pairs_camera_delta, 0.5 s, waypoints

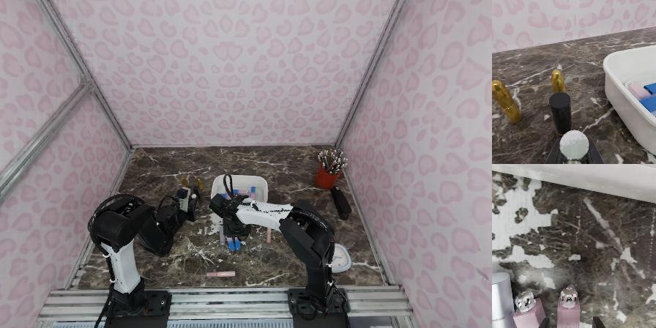R -34 273 877, -1 53 85, 100 -8 6, 35. L -225 150 944, 33 -54 78, 94 26 -21, 20. Camera 885, 1 -64 -77

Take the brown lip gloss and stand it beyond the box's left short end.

R: position x=+0 y=+0 z=+0 rotation rx=+0.0 ry=-0.1 rz=-0.1 | L: position x=-1 y=+6 z=+4 rotation rx=-1.3 ry=-0.1 rz=+0.1 grip=+29
